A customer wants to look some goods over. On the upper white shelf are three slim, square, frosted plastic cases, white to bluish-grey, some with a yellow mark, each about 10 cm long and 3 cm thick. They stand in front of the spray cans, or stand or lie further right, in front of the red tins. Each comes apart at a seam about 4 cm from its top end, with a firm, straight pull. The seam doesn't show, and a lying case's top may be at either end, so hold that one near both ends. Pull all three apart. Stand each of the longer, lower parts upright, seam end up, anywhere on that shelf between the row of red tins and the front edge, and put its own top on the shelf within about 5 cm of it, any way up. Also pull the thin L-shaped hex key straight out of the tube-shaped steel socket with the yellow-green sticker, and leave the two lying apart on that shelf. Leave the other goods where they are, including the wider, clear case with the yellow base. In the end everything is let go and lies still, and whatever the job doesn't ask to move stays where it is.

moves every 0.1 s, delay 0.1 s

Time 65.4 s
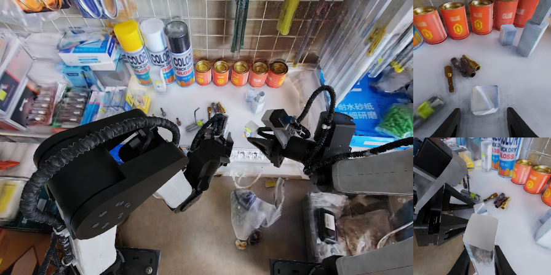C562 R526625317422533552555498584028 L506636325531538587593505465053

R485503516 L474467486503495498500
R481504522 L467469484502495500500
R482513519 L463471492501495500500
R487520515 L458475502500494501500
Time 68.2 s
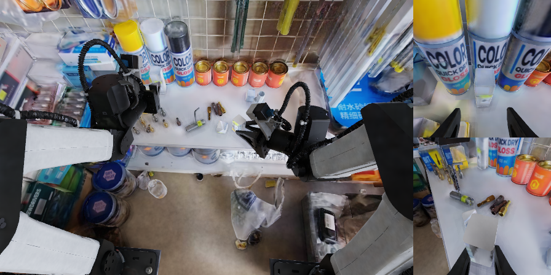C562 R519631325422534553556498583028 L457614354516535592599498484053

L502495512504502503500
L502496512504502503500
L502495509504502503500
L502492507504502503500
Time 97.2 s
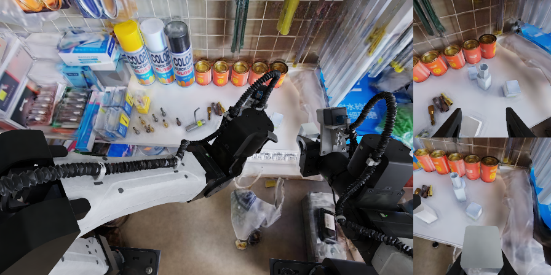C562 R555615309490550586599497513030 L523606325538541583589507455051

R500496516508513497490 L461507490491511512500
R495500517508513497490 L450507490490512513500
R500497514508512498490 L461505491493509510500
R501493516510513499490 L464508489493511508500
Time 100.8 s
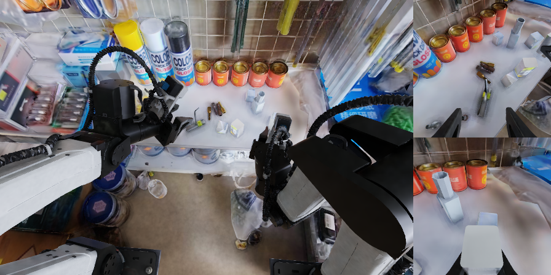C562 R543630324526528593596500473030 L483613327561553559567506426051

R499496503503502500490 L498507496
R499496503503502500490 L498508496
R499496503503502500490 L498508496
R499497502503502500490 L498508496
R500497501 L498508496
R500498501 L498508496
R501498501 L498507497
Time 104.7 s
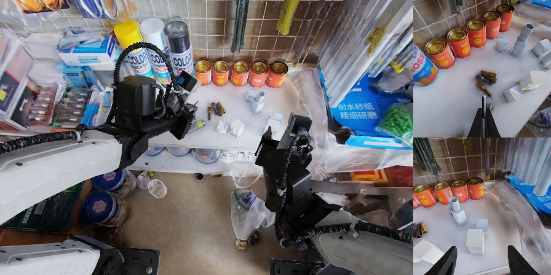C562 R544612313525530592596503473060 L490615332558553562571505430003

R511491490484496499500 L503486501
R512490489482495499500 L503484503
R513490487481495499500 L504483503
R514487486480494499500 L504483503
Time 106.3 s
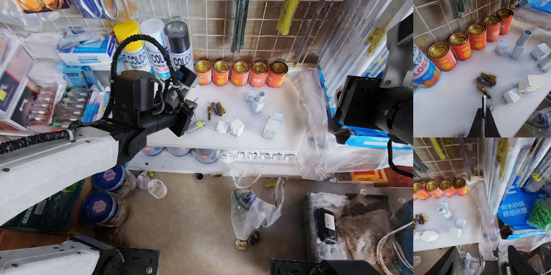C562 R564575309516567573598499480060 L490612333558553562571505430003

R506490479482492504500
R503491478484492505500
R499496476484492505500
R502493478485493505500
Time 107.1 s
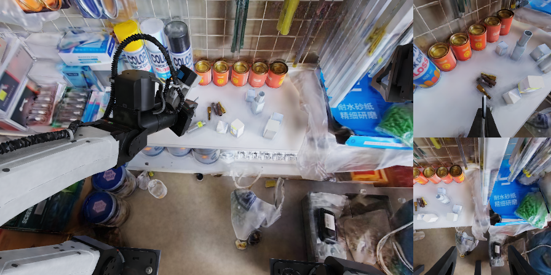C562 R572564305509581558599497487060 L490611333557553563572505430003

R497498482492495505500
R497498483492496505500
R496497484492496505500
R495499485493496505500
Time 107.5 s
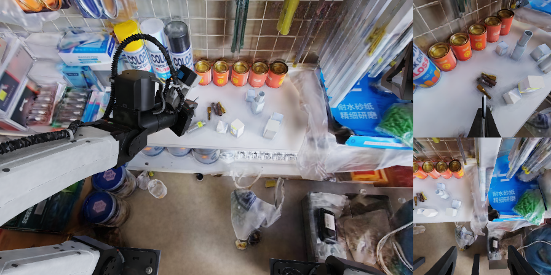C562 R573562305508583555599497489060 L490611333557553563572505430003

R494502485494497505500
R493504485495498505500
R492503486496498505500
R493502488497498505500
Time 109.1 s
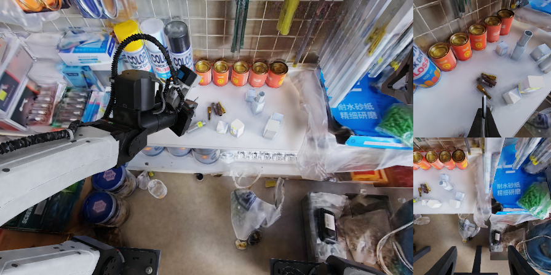C562 R572563301503587550600501492060 L490611333557553563572505430003

R500498498
R500498498
R500497498
R499498499
R499497499
R499498499
R499497499
R499498499
R499498499
R499498499 L500504509499502508498
R499498499 L500509518498502515498
R499498499 L499515524496504522498
R499498499 L496531521492505527498
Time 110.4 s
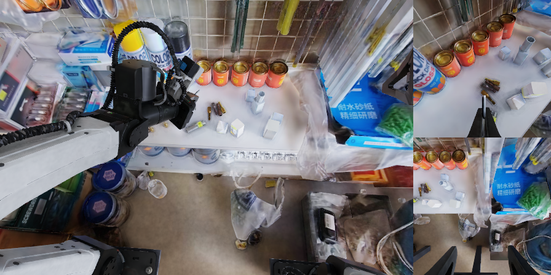C562 R572563301503587550600501492060 L492606339555554564570512430003

R499498499 L491543513489506531498
R500498499 L489546508488507532498
L488543505487509531498
L487541504487510531498
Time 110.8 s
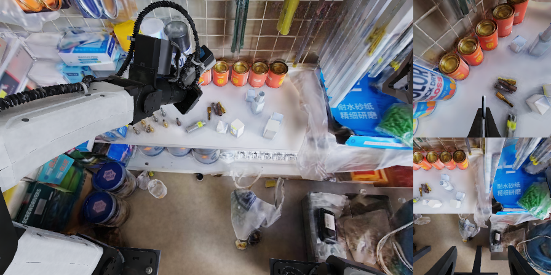C562 R572562301503587550600501492060 L492611346542569558561525425003

L485540501487511531498
L485541498486512530498
L484541495485513530498
L484541493484513530498
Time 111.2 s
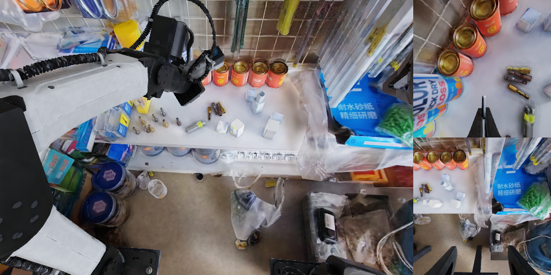C562 R572562301503587550600502492060 L490614351529581551546534418003

L483539491484514529498
L482538489483515529498
L481538487482515529498
L480539485481516529498
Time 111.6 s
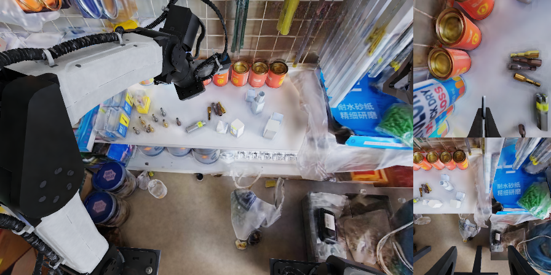C562 R572562301503587550600502492060 L489616353518589543530537412003

L479539482480517530498
L478539480479517530498
L477537479478518529498
L476535478478518529498
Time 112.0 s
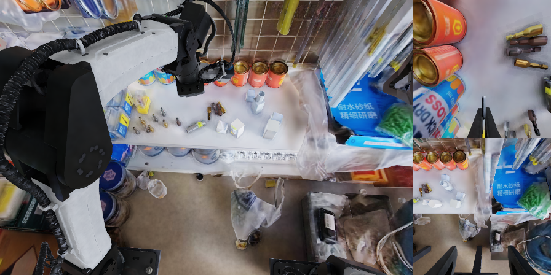C562 R572562301503587550600502492060 L487620354500595532506532405003

L475533477477519528498
L474531475476519528498
L478536479480515523498
L481542482483512518498
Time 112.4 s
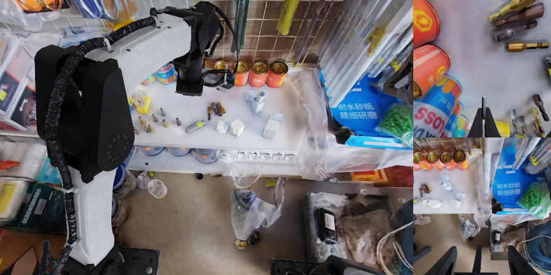C562 R572562301503587550600502492060 L485623354488596524488523403003

L483544482486507514498
L485544483487505511498
L487543483489503509498
L488544483489503508498
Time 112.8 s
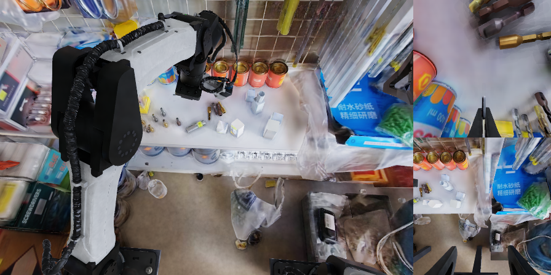C562 R572562301503587550600502492060 L483627353482596521480517404003

L488541484489502507524
L489536486490502507524
L489533486490502507517
L489533485490502507500
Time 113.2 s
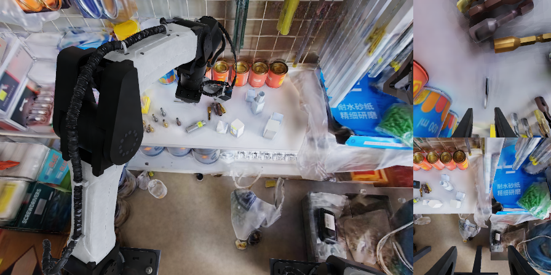C562 R572562301503587550600502492060 L483629353481596520479517404025

L489533485490501507500
L489533485490501507500
L491515483490501506500
L493497481490501506500
L496474474490500505500
L497454467490500504500
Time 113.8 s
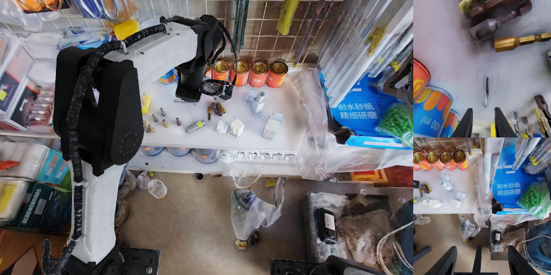C562 R572562301503587550600502492060 L483627353481596520479516404025

L494453456489499504500
L489453448490498504500
L487470455490498504500
L487488466490498504500
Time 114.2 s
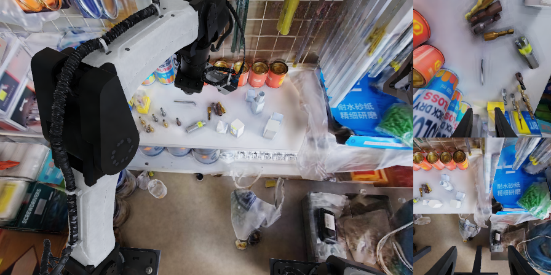C562 R572562301503587550600502492060 L485609346483596522477518404025

L487507475489498505500
L488515479489497505500
L489515481489498505500
L489515481489498505500
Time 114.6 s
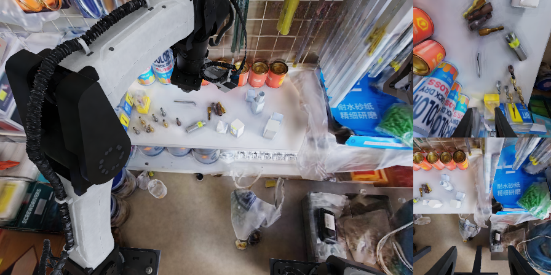C562 R572562301503587550600502492060 L485607344482596521478517404025

L489515482490498505500
L489515482490498505500
L489515483490498505500
L490515483490498505500
L490515483490498505500
L489514483490498505500
L489515483490498505500
L490514483490498505500
L490515483490498505500
L490515483490498505500
L490514483490498505500
L490514483490498505500
L490514484490499505500
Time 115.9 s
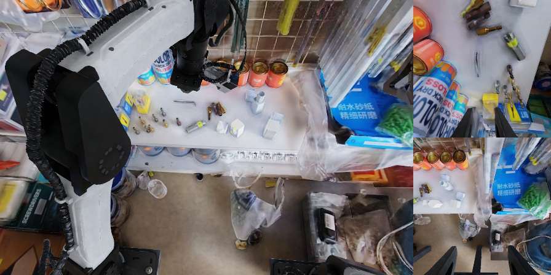C562 R572562301503587550600501492060 L485607343482596520478516404025

L490514484491499505500
L490514484491499504500
L490514484491499504500
L490514484491499505500
L490514484491499505500
L490514484491499505500
L493527493491499503481
L496539501492499501481
L498545507493499500490
L499557509492499500500
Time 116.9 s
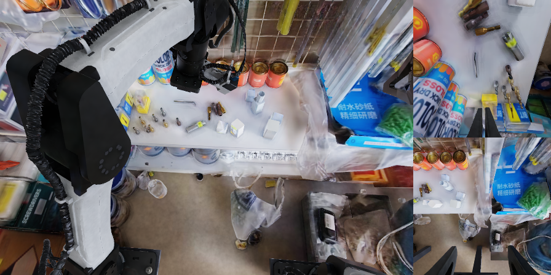C562 R572562301503587550600501492060 L485608343482596519478515404003

L496566509490498500500
L492571508488498500500
L491569506489499500500
L492565504490500500500
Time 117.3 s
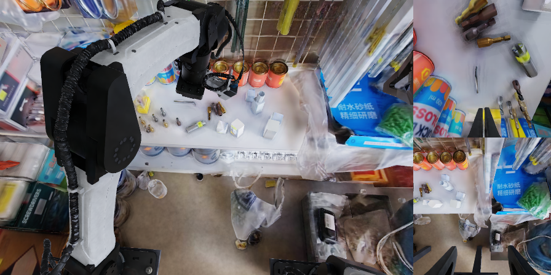C562 R572562301503587550600501492060 L485621347482597516480512403003

L494555500491501500500
L495548498493501500500
L494543496493501500500
L493541494493501501500
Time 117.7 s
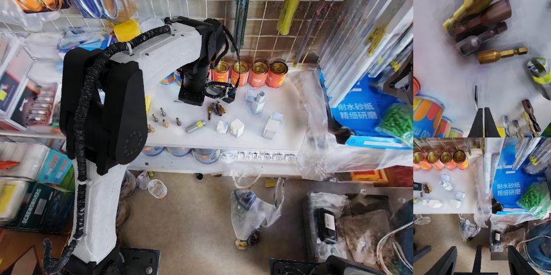C562 R572562301503587550600501492060 L485630349483597514480510403003

L493536495493500501500
L492533493492500501500
L491530492492500501540
L491529491492500501540
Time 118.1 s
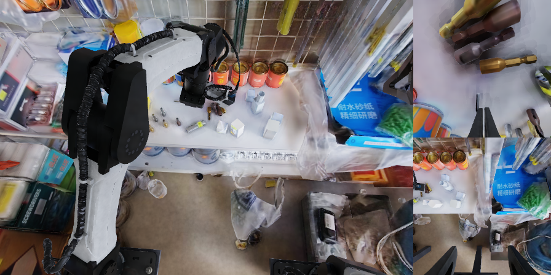C562 R572562301503587550600501492060 L486633350483597515480511403011

L491528491492500502537
L490528491491500502515
L490527491491500502508
L490527491492500502500
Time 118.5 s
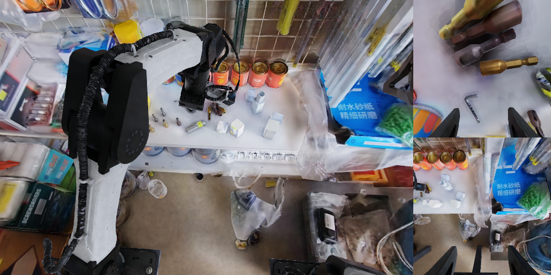C562 R572562301503587550600501492060 L486634350484597515480512403055

L491526491492500502500
L491526491492500502500
L492510488492500501500
L493493486493500501500
L492472477494500501500
L491452469494500500500
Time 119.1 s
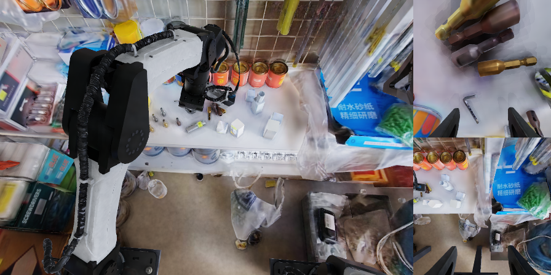C562 R572562301503587550600501492060 L485633348483598513480509402055

L489436460496500497500
L486431452497500496500
L485445449494501496500
L485465449491501498500
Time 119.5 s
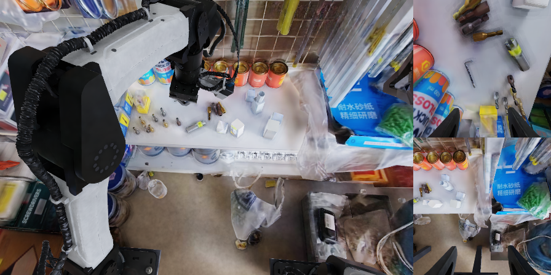C562 R572562301503587550600501492060 L482609341488597520480517403055

L489491461488501500500
L492507471488500502500
L495513479489500502500
L496513482490500502500
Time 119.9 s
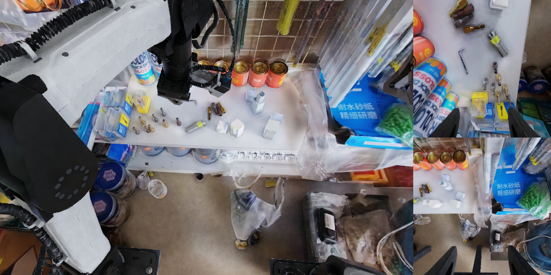C562 R572562301503587550600501492060 L481603336489598518480516403055

L497512483491500502500
L497512483491500502500
L497512484491500502500
L496512484491500502500
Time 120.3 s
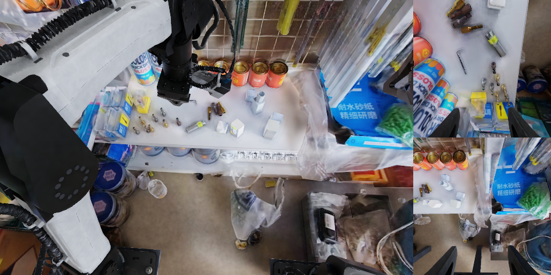C562 R572562301503587550600501492060 L481604335489598517480515403055

L496512485492500501500
L496512485492500501500
L496512486492500501500
L497510487492500501500
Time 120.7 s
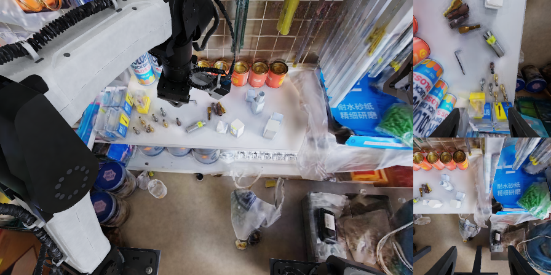C562 R572562301503587550600501492060 L481604335489598516480514403055

L497509487493500501500
L497509487493500501500
L497509487493500501500
L497509487493500501500
L497509487493500501500
L497509488493500501500
L497506491495500501500
L498504495496500501500
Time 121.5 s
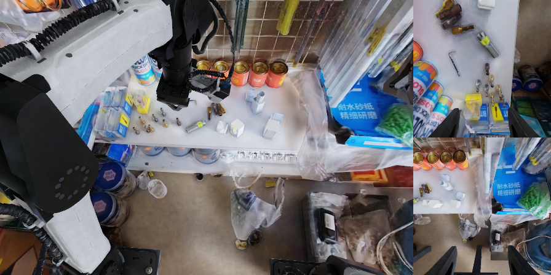C562 R572562301503587550600501492060 L480606332488599512480510403055

L499504496
L499504497
L499504498
L499504499
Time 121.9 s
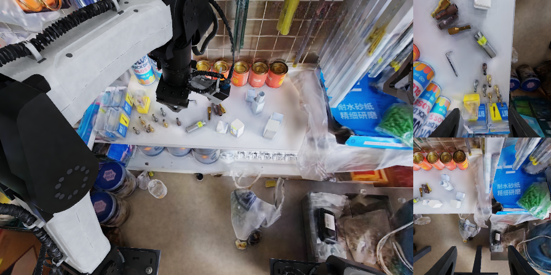C562 R572562301503587550600501492060 L480606332488599511480509402055

L499504499
L499504499
L499504499
L499504499
L499504499
L500503499
L500503500
L500503500
L500503501
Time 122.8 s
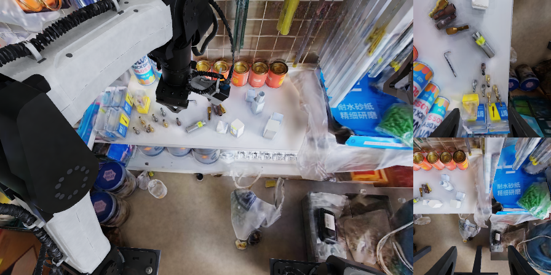C562 R572562301503587550600501492060 L480606331488599511480508402055

L500503501
L500503501
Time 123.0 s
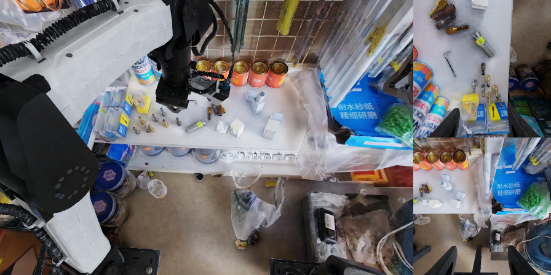C562 R572562301503587550600501492060 L480606331488599510480508402055

done
